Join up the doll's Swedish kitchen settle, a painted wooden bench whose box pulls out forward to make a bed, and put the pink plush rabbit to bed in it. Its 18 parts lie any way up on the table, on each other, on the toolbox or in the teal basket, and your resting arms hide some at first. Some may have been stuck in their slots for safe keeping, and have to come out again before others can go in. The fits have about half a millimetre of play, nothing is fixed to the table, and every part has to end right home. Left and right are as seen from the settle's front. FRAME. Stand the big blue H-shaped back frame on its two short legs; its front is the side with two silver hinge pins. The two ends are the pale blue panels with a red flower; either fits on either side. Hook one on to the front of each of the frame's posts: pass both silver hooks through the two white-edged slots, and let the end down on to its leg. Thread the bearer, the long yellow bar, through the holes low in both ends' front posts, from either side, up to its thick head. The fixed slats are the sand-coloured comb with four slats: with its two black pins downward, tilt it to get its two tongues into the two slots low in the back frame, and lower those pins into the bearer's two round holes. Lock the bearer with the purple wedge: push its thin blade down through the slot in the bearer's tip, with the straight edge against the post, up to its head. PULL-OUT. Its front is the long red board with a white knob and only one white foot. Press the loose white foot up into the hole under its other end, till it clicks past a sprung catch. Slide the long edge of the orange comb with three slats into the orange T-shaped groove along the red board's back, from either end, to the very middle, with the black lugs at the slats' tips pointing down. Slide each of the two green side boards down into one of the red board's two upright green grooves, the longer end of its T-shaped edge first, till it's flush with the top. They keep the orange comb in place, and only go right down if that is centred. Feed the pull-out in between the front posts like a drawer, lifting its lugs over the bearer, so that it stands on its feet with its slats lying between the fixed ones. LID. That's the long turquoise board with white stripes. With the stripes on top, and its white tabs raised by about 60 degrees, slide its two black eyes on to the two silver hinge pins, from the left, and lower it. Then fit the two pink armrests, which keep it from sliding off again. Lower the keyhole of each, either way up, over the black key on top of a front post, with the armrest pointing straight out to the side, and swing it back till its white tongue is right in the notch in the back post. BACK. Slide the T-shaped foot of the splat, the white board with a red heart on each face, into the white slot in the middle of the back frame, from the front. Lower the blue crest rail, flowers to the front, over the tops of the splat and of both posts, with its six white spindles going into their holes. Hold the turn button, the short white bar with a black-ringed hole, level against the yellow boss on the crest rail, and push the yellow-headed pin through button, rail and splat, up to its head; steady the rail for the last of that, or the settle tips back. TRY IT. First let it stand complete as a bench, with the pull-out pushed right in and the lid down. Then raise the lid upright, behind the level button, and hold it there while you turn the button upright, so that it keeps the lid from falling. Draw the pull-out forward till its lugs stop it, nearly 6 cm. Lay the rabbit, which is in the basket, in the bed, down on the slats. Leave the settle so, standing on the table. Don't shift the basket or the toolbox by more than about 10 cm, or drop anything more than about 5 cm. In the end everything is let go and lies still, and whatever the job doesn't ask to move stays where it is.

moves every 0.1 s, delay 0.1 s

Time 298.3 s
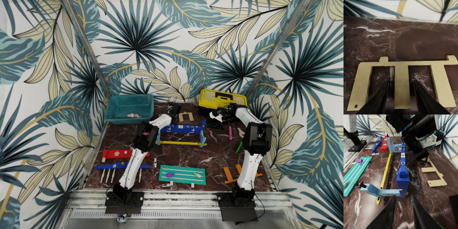C550 R567689388415552505506499600034 L503720427497576565600498508052

L501506500
L500504499
L500502500
L500502500
L500502499
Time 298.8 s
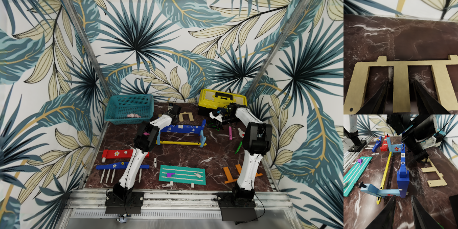C550 R567689388415552505506499600034 L503722427497576565600498508052

L500502499
L500502499
L500502499
L500502499
L500502499
hold
L500501500499500500460
L500500500500500500460
L500499500500500500468
L500499500500500500472
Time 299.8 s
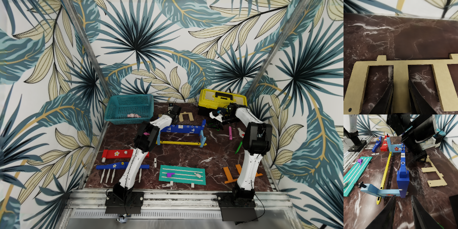C550 R567689388415552505506499600034 L503722427496576565600498508029

L500499500500500500472
L500499500500500500472
L500499500
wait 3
R500496499500500492506
R500492498500500484506
R502487498500501478500
R501480496500502475500
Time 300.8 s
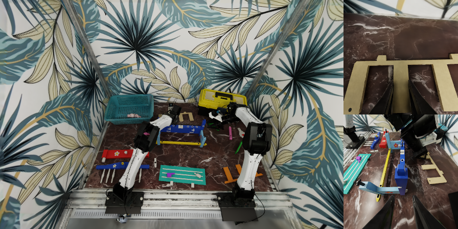C550 R567690389419559505506499600039 L503722427496576565600498508029

R501480494501502481500
R503483494500502488500
R505490494499502494500
R504492496499502497500
R502492496
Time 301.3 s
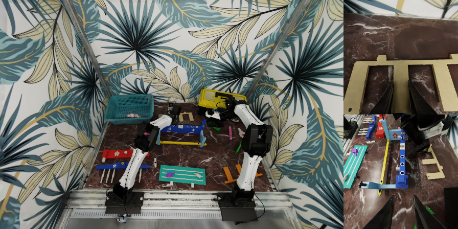C550 R567686388431572505505498600039 L503722427496576565600498508029

R501491497
R501491497
R500491498
R500493499
R500497499
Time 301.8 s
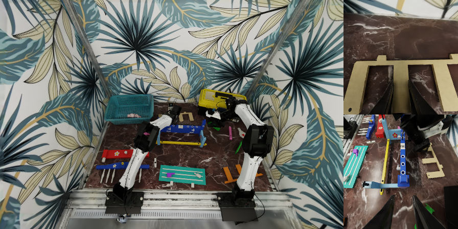C550 R567684388432573506506498600039 L503722427496576565600498508029

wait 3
L500491500
L500482500
L500474500
L500466500
L501448496501500500490
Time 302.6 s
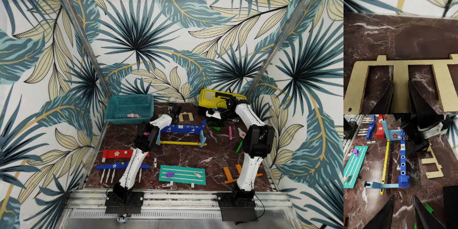C550 R567684388432573506506498600039 L503722426495577563600500508029

L502429492502501501490
L504412488503501501490
L504422493505500500490
L502423490505500500490
L499430483503500502490
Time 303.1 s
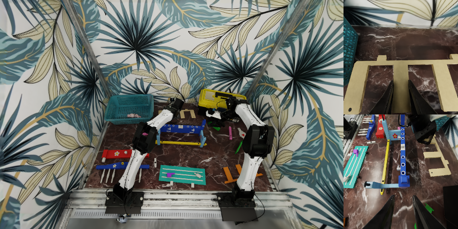C550 R567684388432573506506498600039 L504704423495578562600502506029

L497428477501500504490
L499420472502500504490
L500415468504501504490
L498420460503501506490
L496427454503501508490
